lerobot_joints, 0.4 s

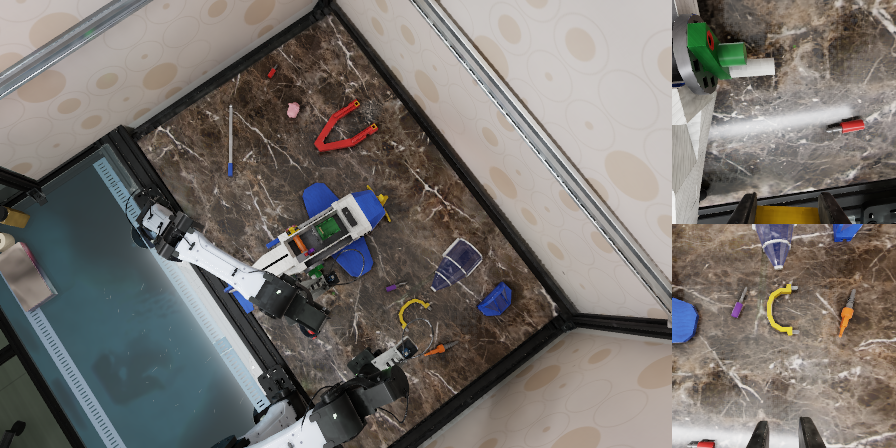R joints -7 66 73 -64 -6 -12, 275 -326 257, 52 5 -85, 8 -100 -1, 17. L joints -67 128 125 -82 -1 -58, 184 -108 150, 5 -7 -100, -15 -99 6, 33. Camera 262 -157 1346, 9 12 -99, 81 -59 0
{"right_j1.pos": -7.0, "right_j2.pos": 66.1, "right_j3.pos": 72.6, "right_j4.pos": -64.4, "right_j5.pos": -5.6, "right_j6.pos": -11.6, "right_grip.pos": 19, "left_j1.pos": -66.9, "left_j2.pos": 127.9, "left_j3.pos": 124.8, "left_j4.pos": -81.6, "left_j5.pos": -0.9, "left_j6.pos": -58.4, "left_grip.pos": 36}

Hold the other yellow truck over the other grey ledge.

{"right_j1.pos": -7.0, "right_j2.pos": 66.1, "right_j3.pos": 72.6, "right_j4.pos": -64.4, "right_j5.pos": -5.6, "right_j6.pos": -11.6, "right_grip.pos": 18, "left_j1.pos": -66.8, "left_j2.pos": 135.7, "left_j3.pos": 113.2, "left_j4.pos": -66.8, "left_j5.pos": 0.3, "left_j6.pos": -57.1, "left_grip.pos": 0}
